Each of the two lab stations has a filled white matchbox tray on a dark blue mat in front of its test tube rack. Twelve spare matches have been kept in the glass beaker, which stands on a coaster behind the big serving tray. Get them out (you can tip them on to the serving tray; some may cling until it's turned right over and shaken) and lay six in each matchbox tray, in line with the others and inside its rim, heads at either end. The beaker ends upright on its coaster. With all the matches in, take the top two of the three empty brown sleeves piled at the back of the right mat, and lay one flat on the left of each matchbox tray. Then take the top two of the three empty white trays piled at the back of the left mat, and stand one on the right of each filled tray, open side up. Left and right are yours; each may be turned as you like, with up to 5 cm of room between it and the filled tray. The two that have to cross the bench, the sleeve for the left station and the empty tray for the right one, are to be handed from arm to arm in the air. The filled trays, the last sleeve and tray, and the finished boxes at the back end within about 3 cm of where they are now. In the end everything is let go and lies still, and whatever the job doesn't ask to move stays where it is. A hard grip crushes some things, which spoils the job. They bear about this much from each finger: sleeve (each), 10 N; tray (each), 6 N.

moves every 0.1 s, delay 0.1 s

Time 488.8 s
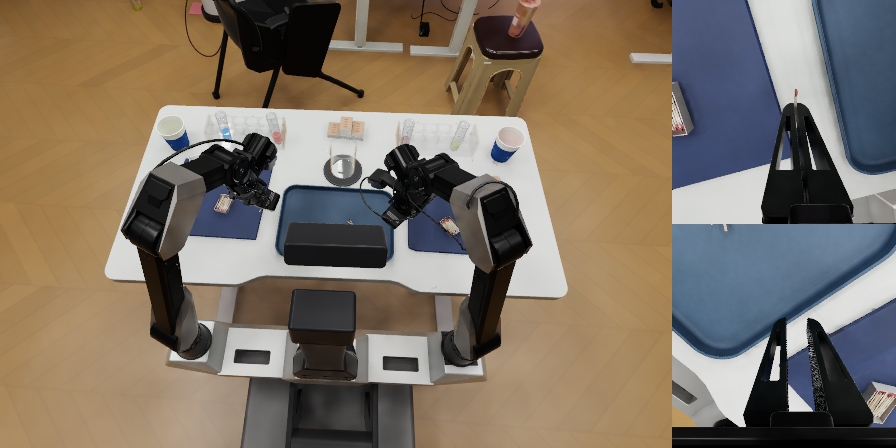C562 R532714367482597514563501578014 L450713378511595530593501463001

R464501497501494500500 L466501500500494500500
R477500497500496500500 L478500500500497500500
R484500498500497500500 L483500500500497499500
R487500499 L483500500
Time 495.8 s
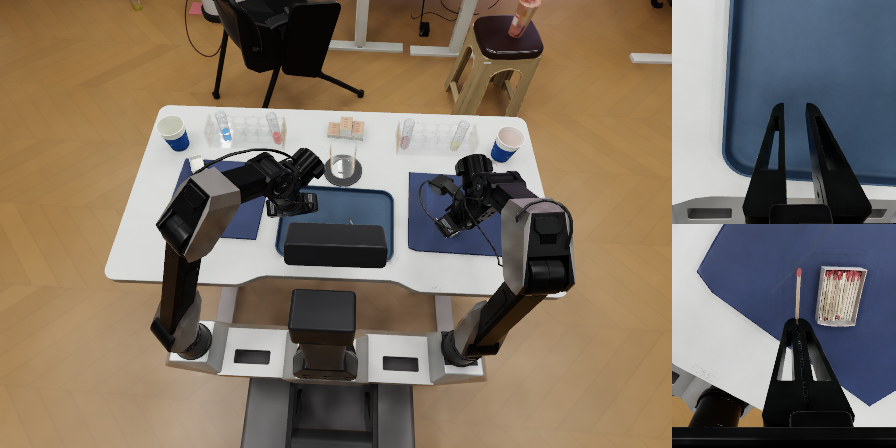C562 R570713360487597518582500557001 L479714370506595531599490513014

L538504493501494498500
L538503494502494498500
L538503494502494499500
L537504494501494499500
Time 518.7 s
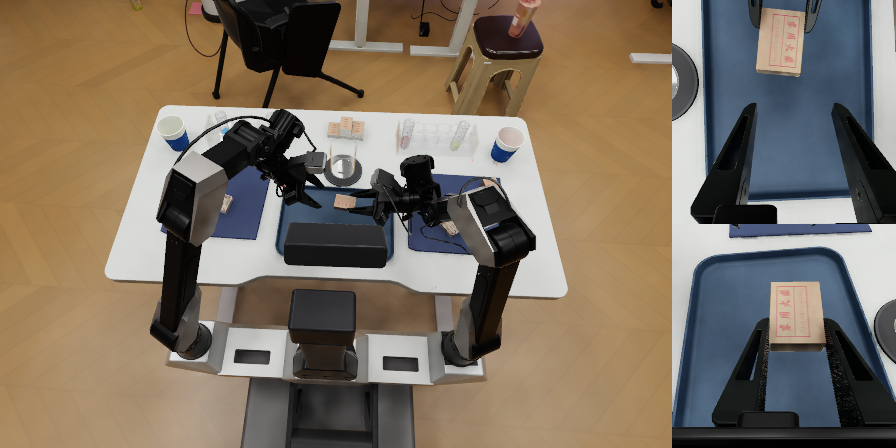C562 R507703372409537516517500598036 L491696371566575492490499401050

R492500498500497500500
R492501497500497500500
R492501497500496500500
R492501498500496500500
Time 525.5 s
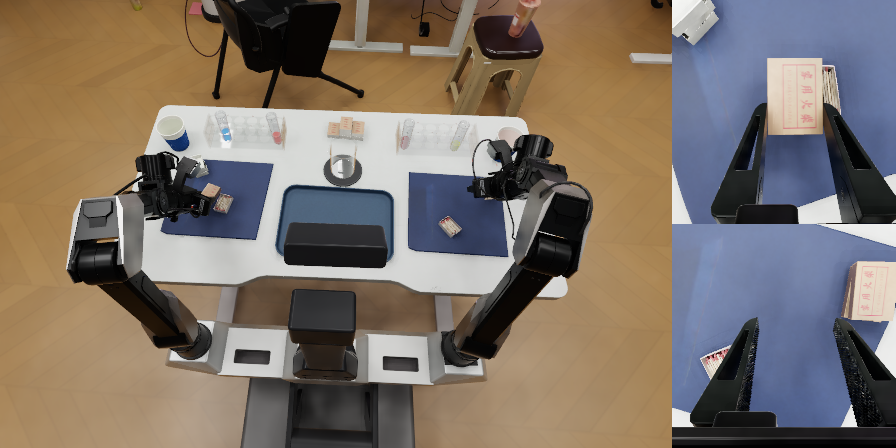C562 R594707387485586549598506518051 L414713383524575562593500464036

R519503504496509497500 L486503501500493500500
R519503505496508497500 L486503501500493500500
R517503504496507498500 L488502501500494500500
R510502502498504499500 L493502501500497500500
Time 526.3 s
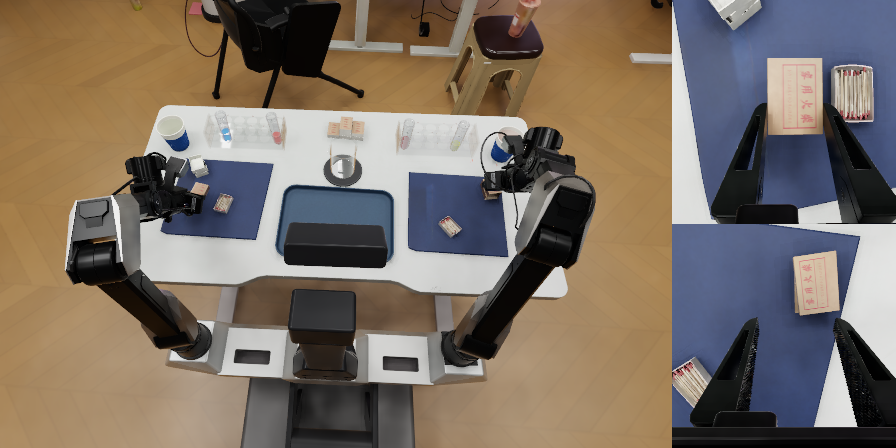C562 R603708389497589545600501504051 L409714384518574565596500473036

R510503502498505499500
R509502501498504499500
R506501501499503499500
R503501500
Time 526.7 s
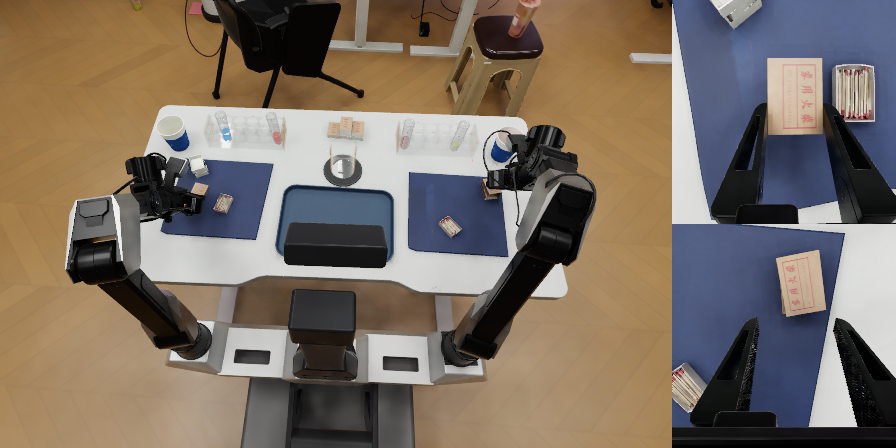C562 R606708389500590544600500499051 L409714384518574564596500473036

hold
hold
hold
hold
hold
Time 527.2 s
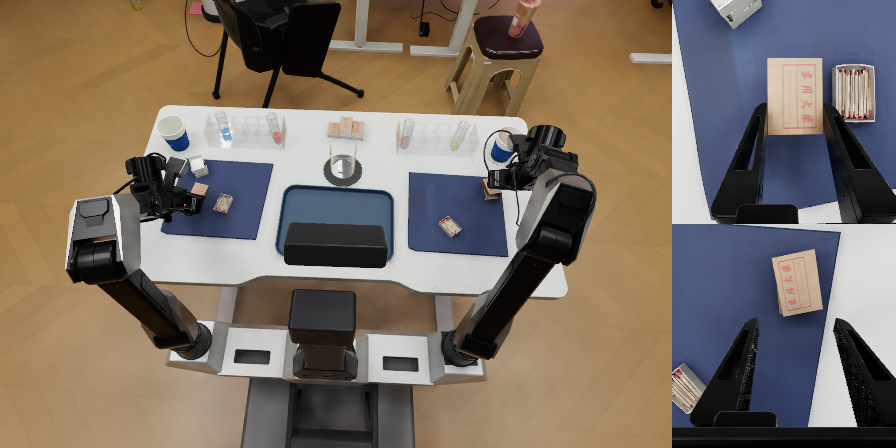C562 R606708389501590543600500499051 L409714384518574564596500473036

hold
R501507503499496500500 L500508500
R502512507499492500500 L500516500
R503519511500488501500 L500524498
R503522513500486501500 L500525498
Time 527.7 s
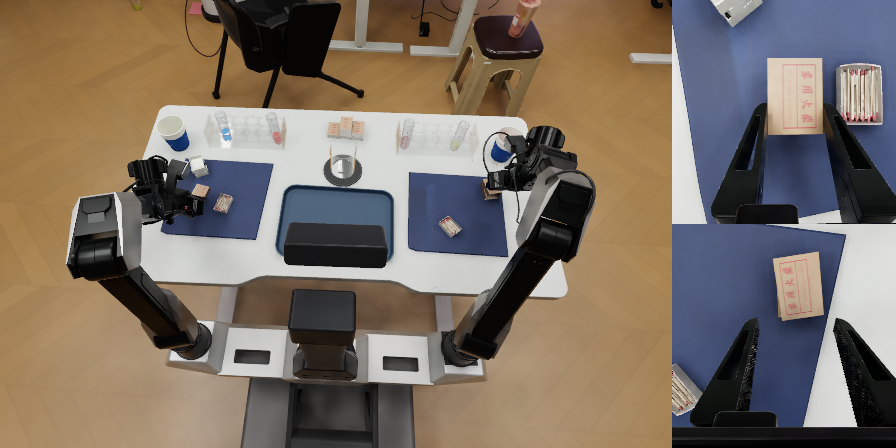C562 R607713392495590542599500511051 L409720385518574565596500473036

R503519511500490500500 L500520498
R502515509500495500500 L500513498
R500511507 L500505499499500500511
R500510506 L501502500499500500511
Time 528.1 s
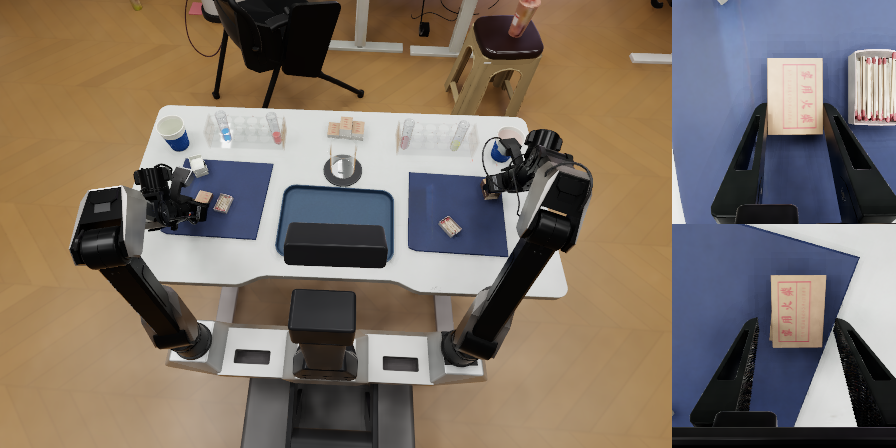C562 R608718395493590542598500518051 L409724384518574565596500473039

R499507503 L501500500500500500507
R499504500
R499500500500500500483 L500493500
R499500501500500500483 L500486500
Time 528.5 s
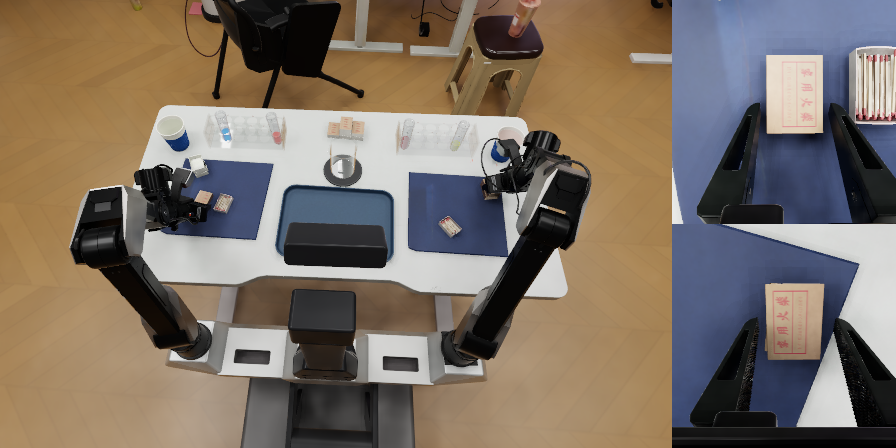C562 R608720395493590542598500518045 L409725383518575563596499473046

R500500501500499500490 L500482502503496501500
L499480505507492501500
R500492500 L500480506509490501500
R499483500 L500480506511488501500
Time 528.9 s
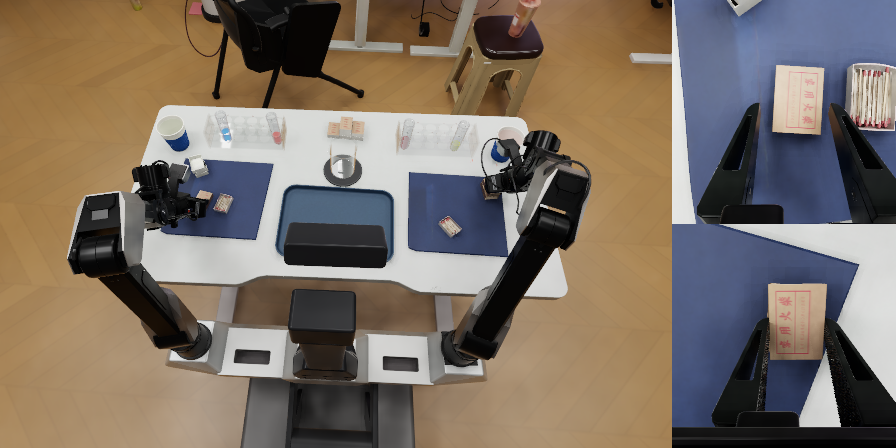C562 R608720395493591541598500518036 L407718385511571569599501484046

R493476495501498500500 L501482510512487501500
R486475490501496500500 L501485512511487502500
R477481484501494500500 L501490515510487502500
R473491481501492500500 L501492517510488501500
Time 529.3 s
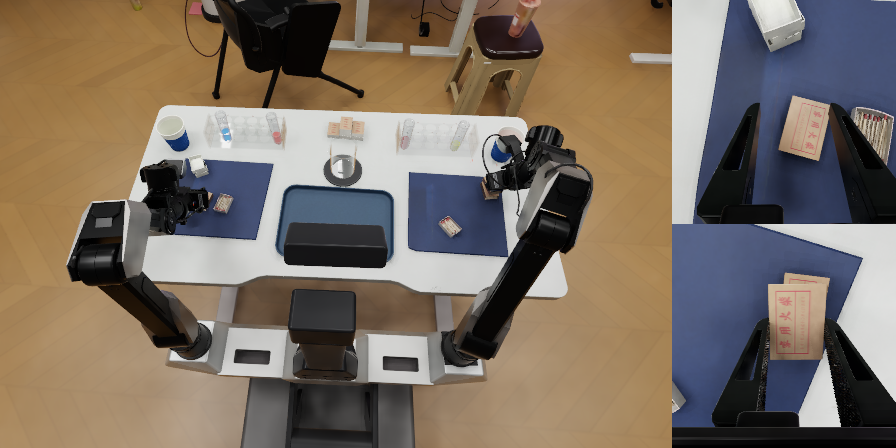C562 R604712392491591541598500521036 L406711390493559581600504505046

R471499478501491500500 L500496520510488501500
R471500478501492500500 L499498522510487501500
R471499478500492500500 L499500523510487501500
R471498478500492500500 L500500524510488501500
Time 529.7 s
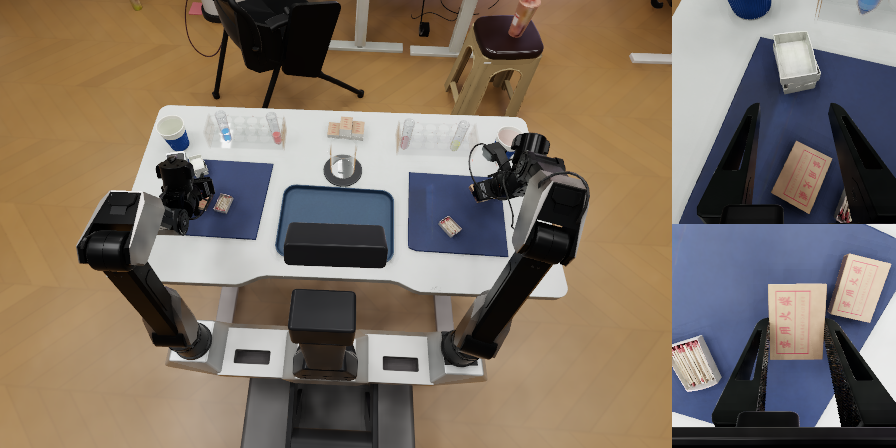C562 R593713384487591540595500531036 L405709399476546585597503526046

R471499478501492500500 L500500521508490500500
R471499478501492500500 L501499518507491500500
R471499478501492500500 L501498511504495500500
R471499478501492500500 L503500505
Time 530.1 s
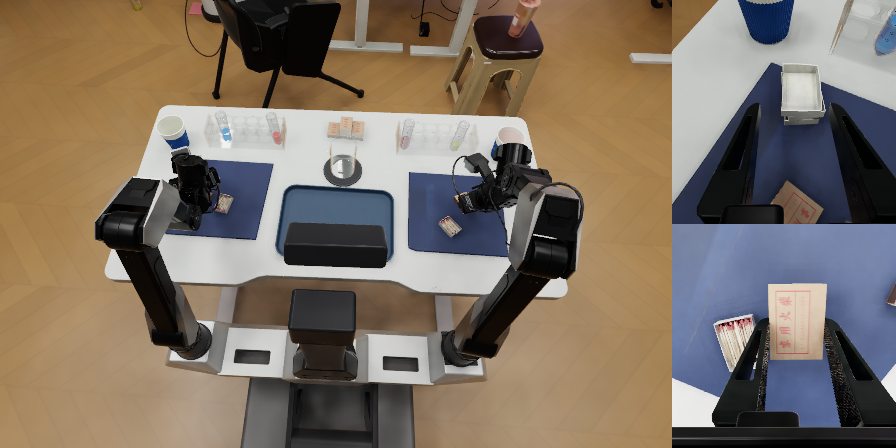C562 R582713377483591538591500541036 L404710405465539585593501538046

R472499478501492500500 L502499501
R473499479501493500500 L502499501
R482499486501495500500 L502499501
R485499489500496500500 L501499501
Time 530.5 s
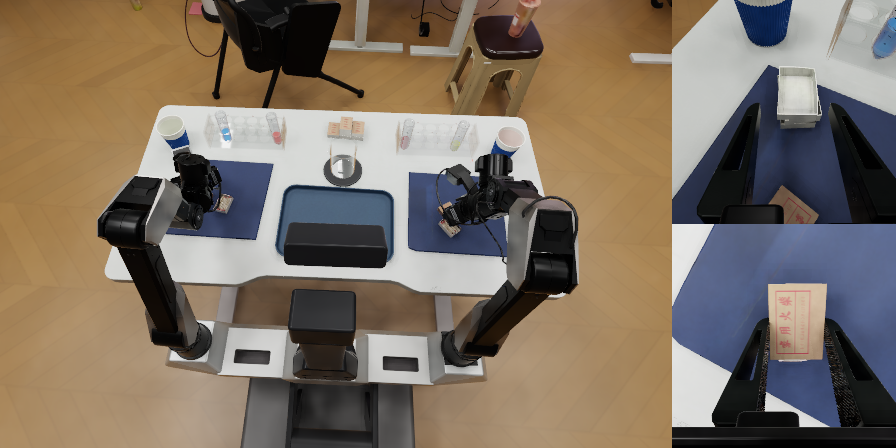C562 R571713370479591537587500550036 L404710405465539585593501538046

R486499490500496500500
R486499489501496500500
R489499491501497500500
R493498494
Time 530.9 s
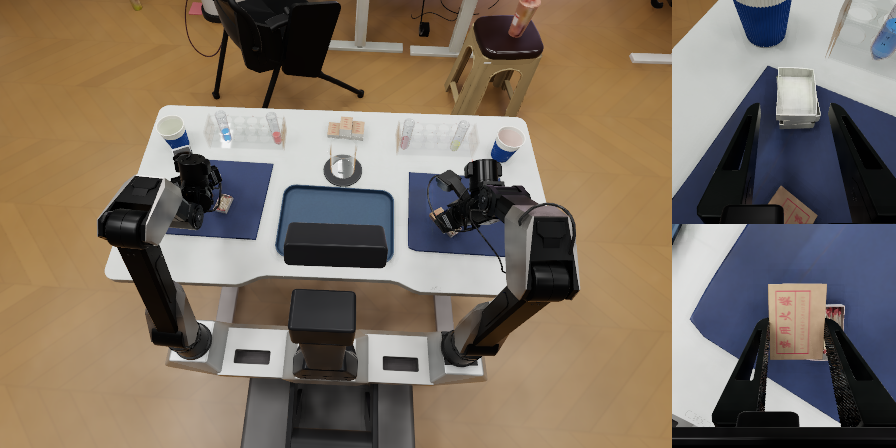C562 R567714366477591535585501553036 L404710405465539585593501538046

R494498496501498500500
R494498495
R493499495501498500500
R494499495
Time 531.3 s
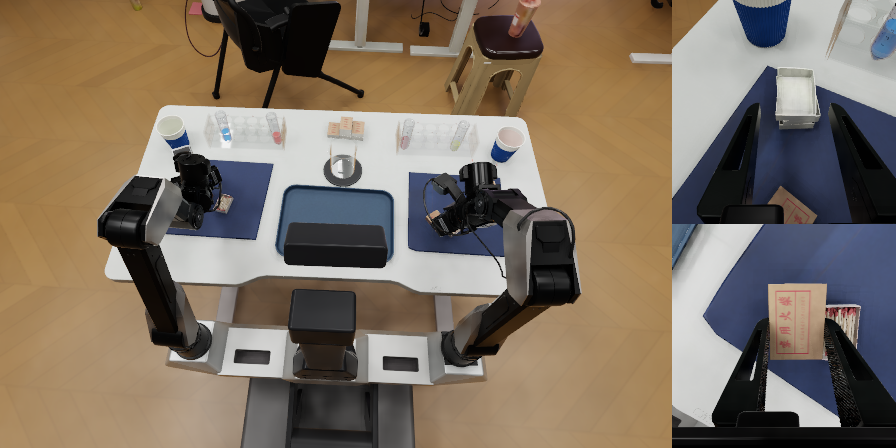C562 R564714364476591535583501555036 L404710405465539585593500538046

R494499495501498499500
R495498496
R496498498
R499498499
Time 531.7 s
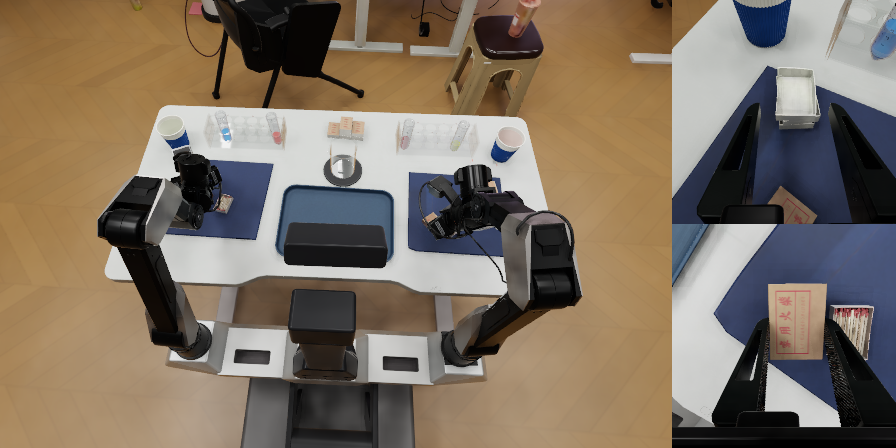C562 R562714363476591535582500557036 L404710405465539585593500538046

hold
hold
hold
hold
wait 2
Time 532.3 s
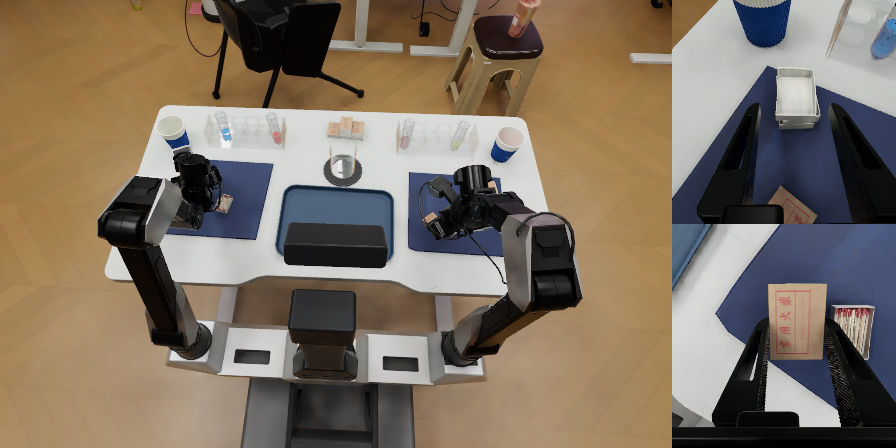C562 R562713363476591535583500557036 L404710405465539585593500538046

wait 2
R500508500
R500517500
R500524499
R500527499
